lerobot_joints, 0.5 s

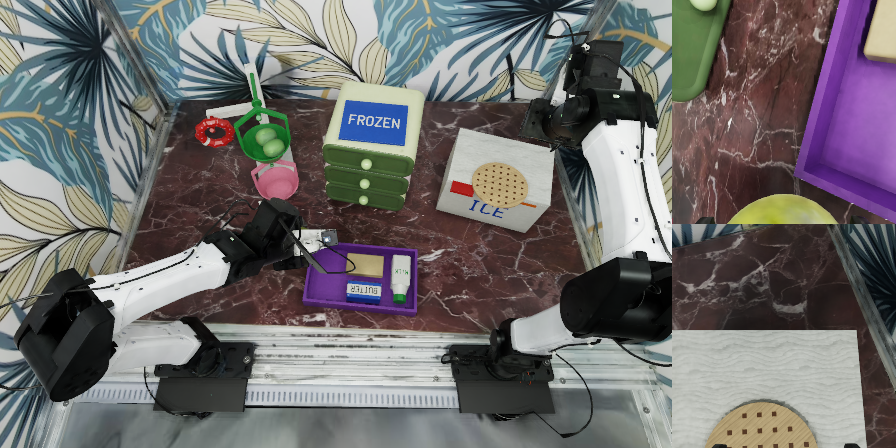R joints -6 85 91 -56 7 9, 388 -369 287, 60 -19 -77, -30 -95 -1, 50. L joints -41 69 33 -14 -5 47, 245 105 91, 52 -36 -78, -86 -16 -49, 58. Camera -127 11 844, 48 3 -88, 1 -100 -2
{"right_j1.pos": -6.3, "right_j2.pos": 84.8, "right_j3.pos": 90.9, "right_j4.pos": -56.1, "right_j5.pos": 6.5, "right_j6.pos": 8.9, "right_grip.pos": 56, "left_j1.pos": -41.2, "left_j2.pos": 69.4, "left_j3.pos": 33.3, "left_j4.pos": -13.7, "left_j5.pos": -5.1, "left_j6.pos": 46.5, "left_grip.pos": 65}

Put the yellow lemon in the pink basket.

{"right_j1.pos": -6.3, "right_j2.pos": 84.8, "right_j3.pos": 90.9, "right_j4.pos": -56.1, "right_j5.pos": 6.5, "right_j6.pos": 8.9, "right_grip.pos": 56, "left_j1.pos": -44.1, "left_j2.pos": 64.8, "left_j3.pos": 19.9, "left_j4.pos": 17.7, "left_j5.pos": -22.9, "left_j6.pos": 21.8, "left_grip.pos": 62}
